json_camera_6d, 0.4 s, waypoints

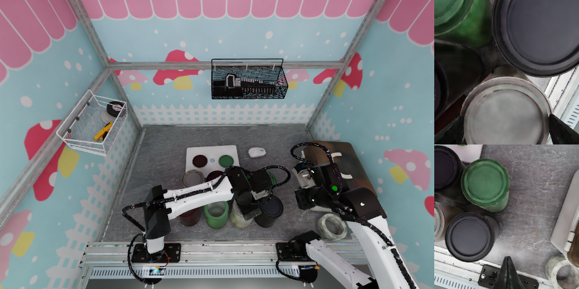R 302 186 668, -14 19 97, 95 -24 19, 0. L 121 245 728, 23 53 81, 38 72 -58, 88. Camera 878, 0 -63 -78
{"right": {"position": [0.302, 0.186, 0.668], "rotation": [-0.265, -0.953, 0.147, 0.954, -0.237, 0.185], "gripper": 0.000}, "left": {"position": [0.121, 0.245, 0.728], "rotation": [0.896, -0.442, 0.034, 0.378, 0.723, -0.579], "gripper": 0.088}}

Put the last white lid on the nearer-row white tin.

{"right": {"position": [0.302, 0.186, 0.668], "rotation": [-0.265, -0.953, 0.148, 0.954, -0.237, 0.186], "gripper": 0.000}, "left": {"position": [0.118, 0.247, 0.727], "rotation": [0.899, -0.436, 0.043, 0.378, 0.723, -0.579], "gripper": 0.086}}
